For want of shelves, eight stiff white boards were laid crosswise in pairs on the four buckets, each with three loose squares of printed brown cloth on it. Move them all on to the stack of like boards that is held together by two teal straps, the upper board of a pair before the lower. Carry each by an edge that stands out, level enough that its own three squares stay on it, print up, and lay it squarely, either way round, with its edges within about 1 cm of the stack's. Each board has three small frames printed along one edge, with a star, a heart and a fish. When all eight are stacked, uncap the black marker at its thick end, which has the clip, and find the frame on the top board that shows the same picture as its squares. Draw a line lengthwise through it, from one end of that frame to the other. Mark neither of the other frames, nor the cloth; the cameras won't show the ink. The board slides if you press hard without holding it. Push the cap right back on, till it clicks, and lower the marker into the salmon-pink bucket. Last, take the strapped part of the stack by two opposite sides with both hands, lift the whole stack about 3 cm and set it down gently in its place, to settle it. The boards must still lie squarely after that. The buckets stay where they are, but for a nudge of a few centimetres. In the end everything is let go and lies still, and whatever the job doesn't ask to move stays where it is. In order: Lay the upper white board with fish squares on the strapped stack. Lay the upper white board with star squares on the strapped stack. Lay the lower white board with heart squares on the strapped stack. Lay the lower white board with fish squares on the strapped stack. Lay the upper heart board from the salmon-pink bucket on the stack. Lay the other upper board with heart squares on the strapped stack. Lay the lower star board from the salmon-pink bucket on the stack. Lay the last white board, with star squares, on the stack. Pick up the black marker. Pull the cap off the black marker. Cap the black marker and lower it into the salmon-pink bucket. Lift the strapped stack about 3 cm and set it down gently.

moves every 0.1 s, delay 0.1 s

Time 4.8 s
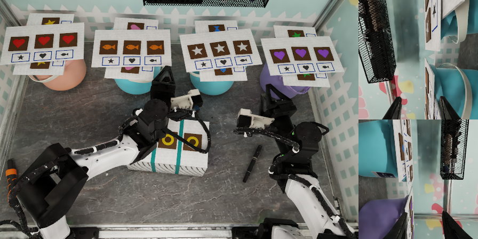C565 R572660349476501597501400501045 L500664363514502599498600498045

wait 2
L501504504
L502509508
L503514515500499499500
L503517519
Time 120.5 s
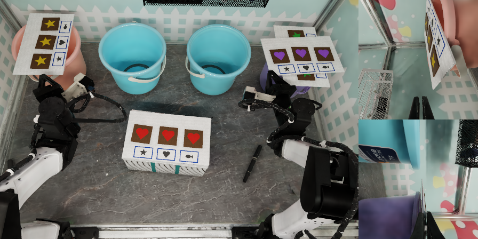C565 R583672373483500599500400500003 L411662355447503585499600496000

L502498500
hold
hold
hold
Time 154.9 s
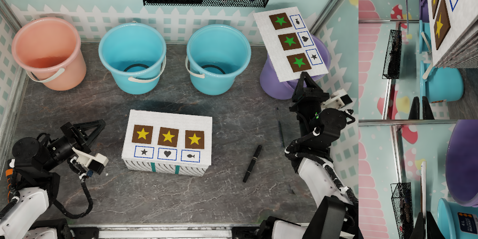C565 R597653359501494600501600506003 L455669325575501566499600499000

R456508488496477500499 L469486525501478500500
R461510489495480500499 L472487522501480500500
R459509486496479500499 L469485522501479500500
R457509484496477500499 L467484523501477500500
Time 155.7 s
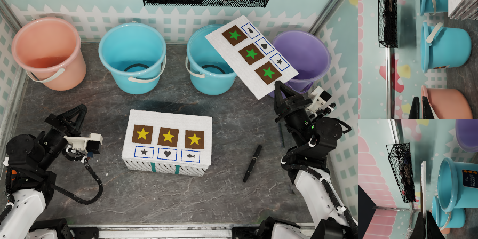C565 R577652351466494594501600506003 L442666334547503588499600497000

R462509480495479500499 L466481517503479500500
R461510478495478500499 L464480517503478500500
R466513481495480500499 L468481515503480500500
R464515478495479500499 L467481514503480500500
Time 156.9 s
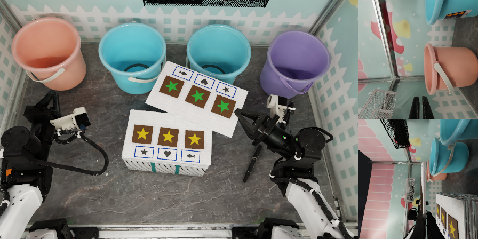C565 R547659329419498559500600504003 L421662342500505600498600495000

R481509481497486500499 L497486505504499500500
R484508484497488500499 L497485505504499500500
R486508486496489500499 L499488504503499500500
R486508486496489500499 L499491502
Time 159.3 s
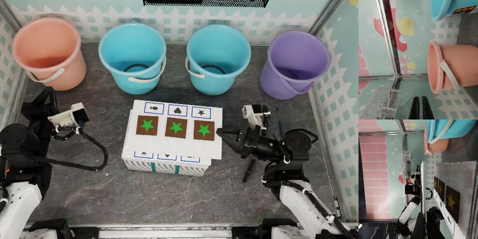C565 R535663317406500533500600500003 L419658344498502600498600497000

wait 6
R501510501
R501520501
R501521500
R501521497
R501515496504500501499
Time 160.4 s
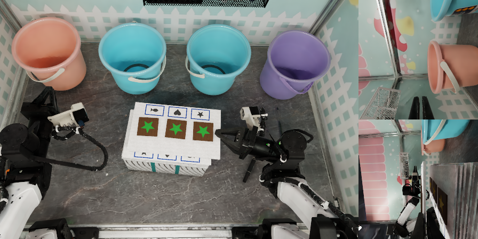C565 R535669318406501533500600497003 L419658344498502600498600497000

R501515496504500501499
R501513496503500501499
R501508495504500500499
R501506495504500500499
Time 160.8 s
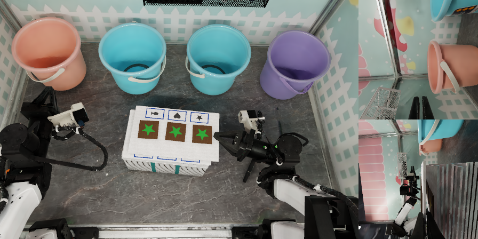C565 R535674319406501533500600497003 L419658344498502600498600497000

R501508495503500500499
R501511496
R501510496
R501506495
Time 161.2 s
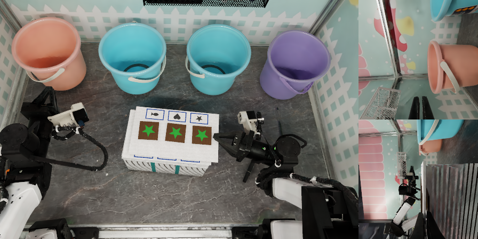C565 R535676319406500533499600499003 L419658344498502600498600497000

R501503495
R501502495
R501503495
R501504495
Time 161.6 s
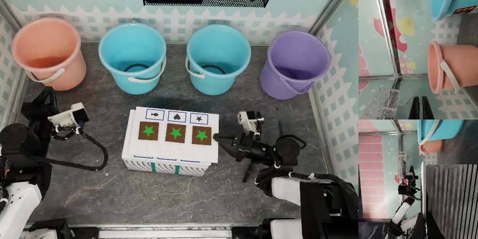C565 R535677319406499533499600501003 L419658344498502600498600497000

R501504495
R501503496
R501502498
hold
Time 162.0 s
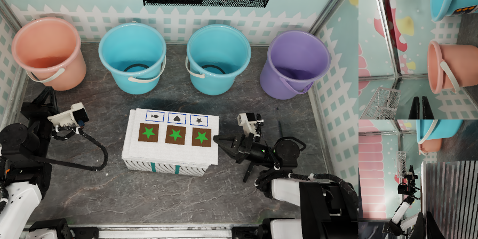C565 R535678317406499533499600500003 L419658344498502600498600498000

hold
hold
hold
R500500500500500500519
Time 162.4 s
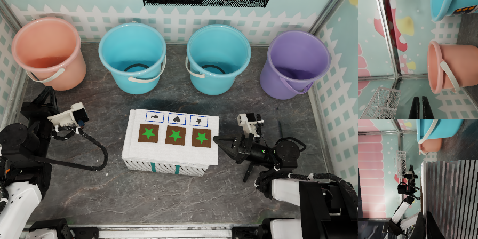C565 R535678317406499533499600501003 L419658344498502600498600498000

R500500500500500500519
R500500500500500500514
hold
hold
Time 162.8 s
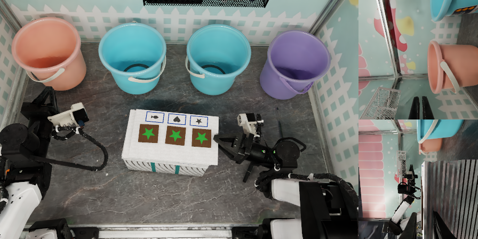C565 R535678317405499533499600501020 L419658344498502600498600498000

hold
R507501500
R513501499
R513501499
R511500497
R509500496
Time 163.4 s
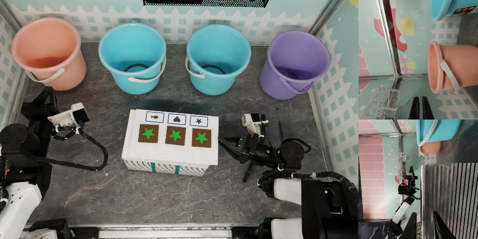C565 R539678318406499534499600501020 L419658344498502600498600498000

R509500496
R510500497
R506500497
R500499498
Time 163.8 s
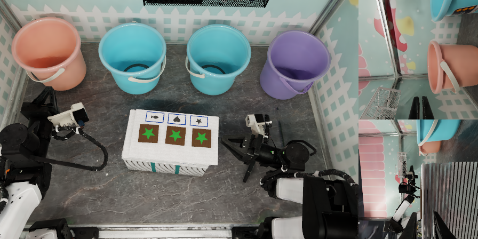C565 R542678317406499533499600501020 L419658344498502600498600498000

R494499499
R493499500
R495499501
R497499502
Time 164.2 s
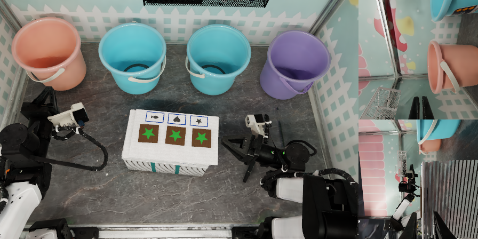C565 R541678316405499532499600500020 L419658344498502600498600498000

R499499503
R499499503
R499499503
R499499502
R499499502
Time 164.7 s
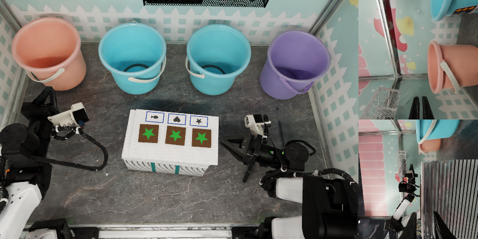C565 R541678316405499532499600500020 L419658344498502600498600498000

R500498502
hold
hold
hold
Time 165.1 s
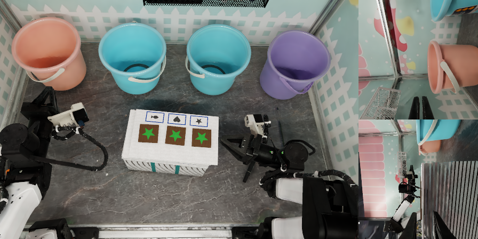C565 R541678317406499533499600500020 L419658344498502600498600498000

hold
R500499500500500500480
R500499500500500500480
R500499500500500500493
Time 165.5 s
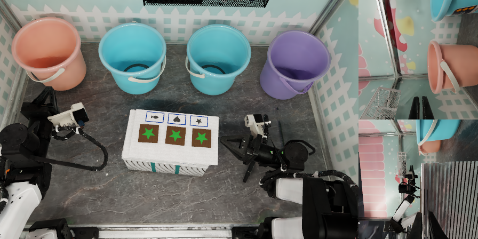C565 R541678317406499533499600500004 L419658344498502600498600498000

hold
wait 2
R494500501
R489500501
R487499502
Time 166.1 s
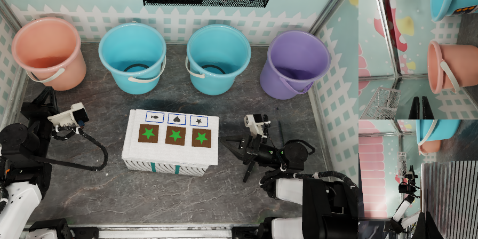C565 R540678317406499533499600500000 L419658344498502600498600498000

R490499503
R492499504
R492499504
R494499504
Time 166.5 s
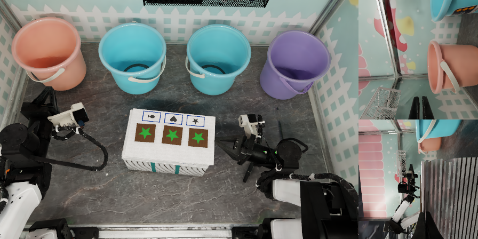C565 R536678317405500532499600500000 L419658344498502600498600498000

R495498504
R494498504
R493498504
R496498503
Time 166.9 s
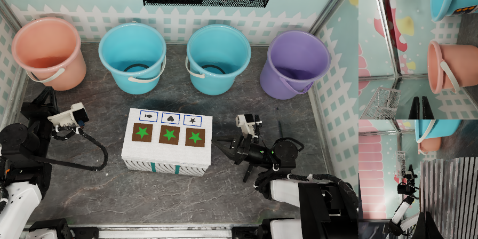C565 R534678317405500533499600499000 L419658344498502600498600498000

R499498503
R500498503
R500498502
R500498502
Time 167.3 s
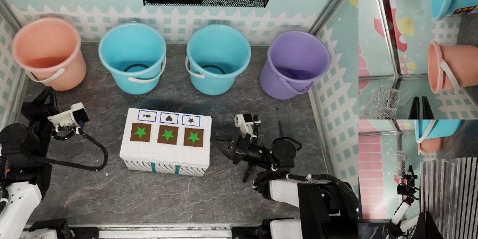C565 R533678317406500533500600499000 L419658344498502600498600498000

R500498501
hold
hold
hold
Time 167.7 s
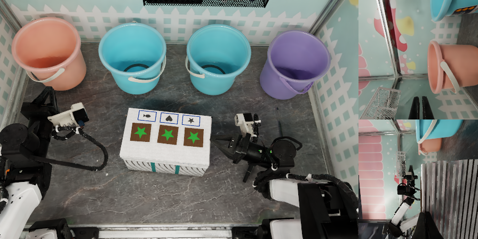C565 R533678318406500533500600500000 L419658344498502600498600498000

R502500500
R505500500
R509497499
R513494498
R514487497
R512483496
R507483495498497500500
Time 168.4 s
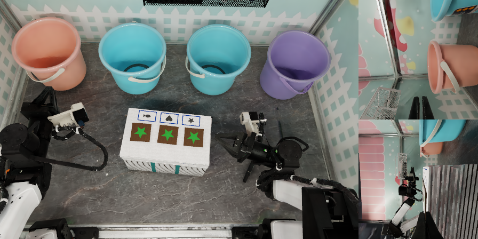C565 R537675318406499535500600503000 L419658344498502600498600498000

R504487496496497500500
R502496497494497500500
R501502498493498501500
R501506498494498501500
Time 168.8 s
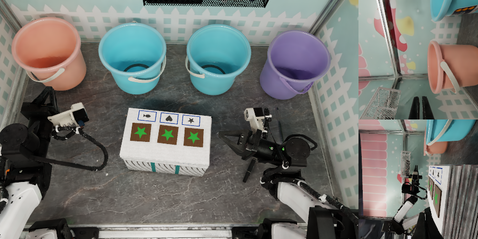C565 R538669317406498534500600506000 L419658344498502600498600498000

R501505498495498501500
R501505498496498500500
R501505498496499500500
R501504499497499500500
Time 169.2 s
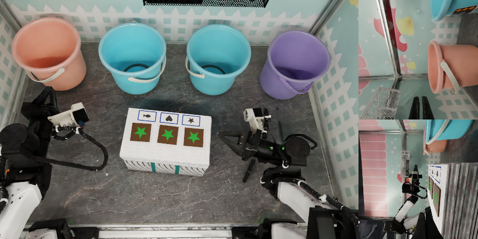C565 R538669317405499533500600503000 L419658344498502600498600498000

R501503499
R501502500
hold
hold
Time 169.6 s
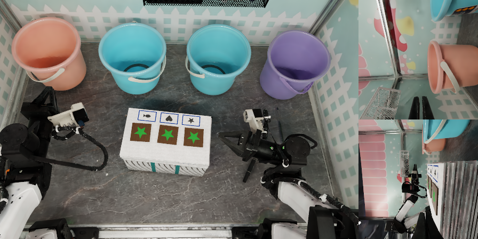C565 R538670317405500532500600501000 L419658344498502600498600498000

hold
hold
R501500501502502499540
R502500503504503497540
R504500506509506493538
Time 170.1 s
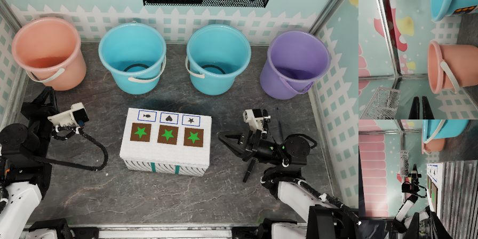C565 R538671317405500532500600500027 L419658344498502600498600498000

R506498509515509489514
R507497512519511485507
R509500514519512483500
R509505514518511481500
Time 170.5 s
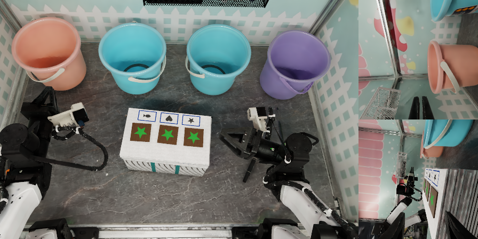C565 R539669318408503538509599514052 L419658344498502600498600498000

R510507513517510479500
R510507511517509477500
R510506509517508475500
R510506507516506474500
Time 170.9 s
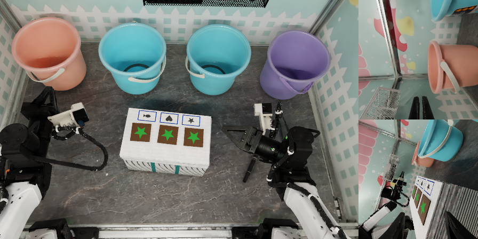C565 R541669322413512547528591529052 L419658344498502600498600498000

R510507505514505473500
R510508503513503473500
R510508501512501472500
R510507499512499471500
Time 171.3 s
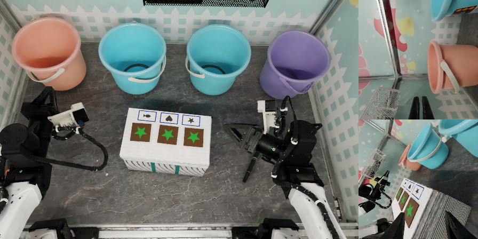C565 R545670324420525554551577540052 L419658344498502600498600498000

R510506498511498471500
R509506496511496471500
R508506494510494471500
R507506493509492471500
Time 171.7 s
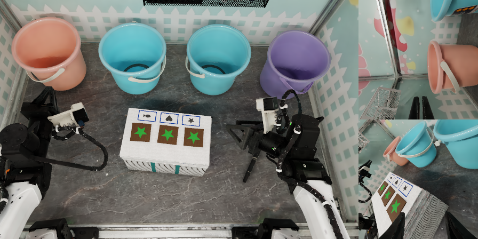C565 R548670325428539557568556548052 L419658344498502600498600498000

R507505492508491471500
R508506491507490471500
R508508490505489472500
R509509489504488472500
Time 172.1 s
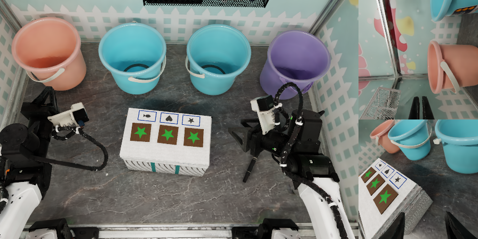C565 R550670325434549557575534557052 L419658344498502600498600498000

R509509489504487472500
R509508488503485473500
R508507487503485473500
R508506486502483474500
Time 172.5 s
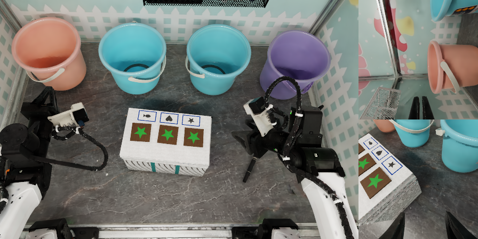C565 R553671323443562553574511566052 L419658344498502600498600498000

R508506485501482474500
R510506485500482475500
R509506484499481475500
R509506483499480476500
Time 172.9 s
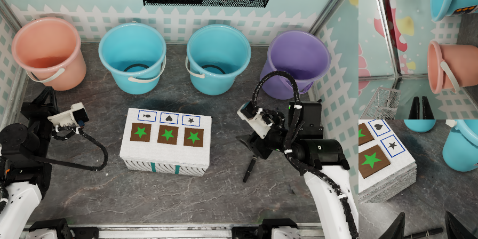C565 R556671321453575547562490578052 L419658344498502600498600498000

R509505482498479476500
R510505482497479477500
R510505481496478478500
R510506481496478479500
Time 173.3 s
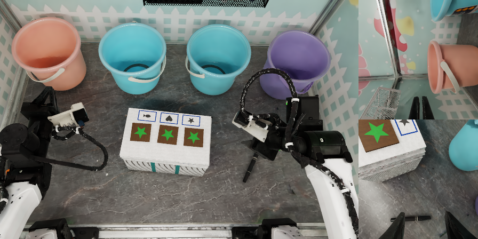C565 R558671319461583541545479587052 L419658344498502600498600498000

R510507480495477479500
R510510479495476479500
R511512480494476480500
R511516479493476481500
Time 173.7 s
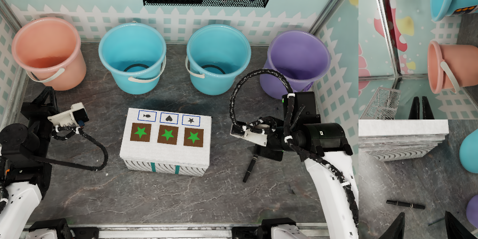C565 R562673315472591531519473595052 L419658344498502600498600498000

R511518480493475482500
R511520480493475482500
R511522480492474482500
R511529478490474483500
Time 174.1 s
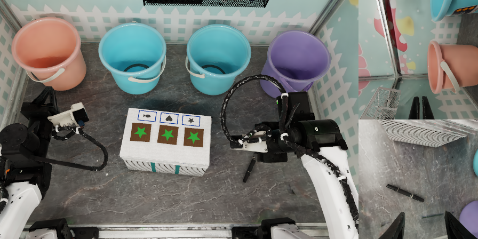C565 R565677313482595524493474596052 L419658344498502600498600498000

R512535477488474483500
R512538476488474484500
R512538478488473485500
R511538481490474486500
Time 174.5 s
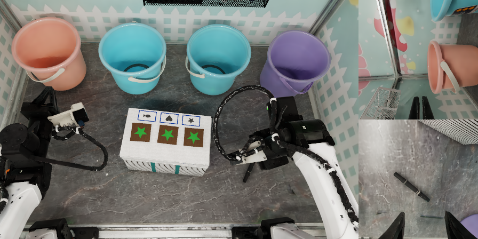C565 R568686308492599513467485593052 L419658344498502600498600498000

R510536484491477488500
R508528487493482491500
R506523490495487493500
R504521491496491495500
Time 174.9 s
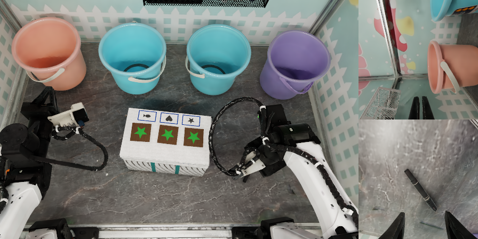C565 R570696305500600506448494585052 L419658344498502600498600498000

R503521490495493496500
R502519490495495496500
R502516491495496497500
R501513490496496497500
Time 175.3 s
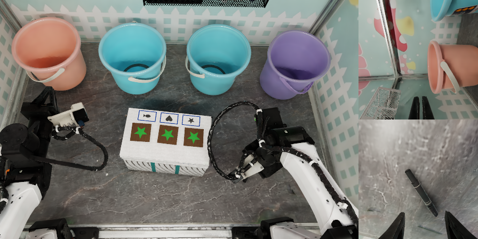C565 R571700305502600506444496583052 L419658344498502600498600498000

R502512489495497498500
R502513488495498498500
R502514488495498498500
R502514488495498498500
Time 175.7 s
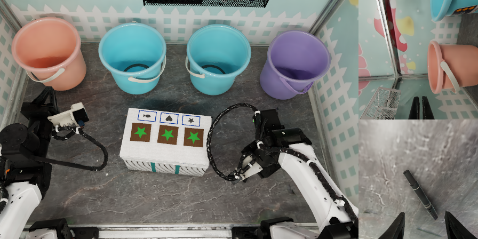C565 R571703306502600507443496582052 L419658344498502600498600498000

R501510489495498498500
R501507489495498498500
R501506488495498498500
R502506487495498498500
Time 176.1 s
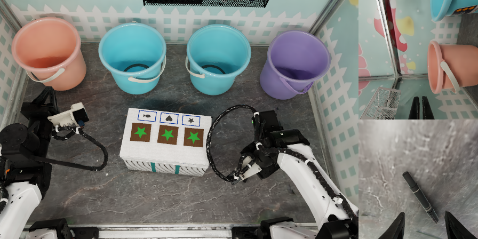C565 R571705306502600507443496582052 L419658344498502600498600498000

R502506487495498498500
R501504489495499498500
R501502491496499499500
R501501493497500499500
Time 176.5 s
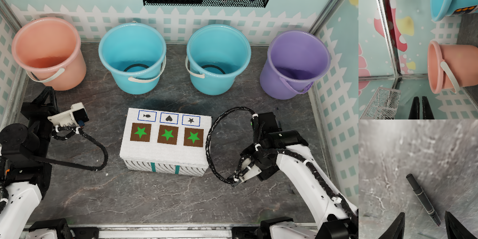C565 R571706304503600505442498581052 L419658344498502600498600498000

R501501495
R501500497
hold
hold
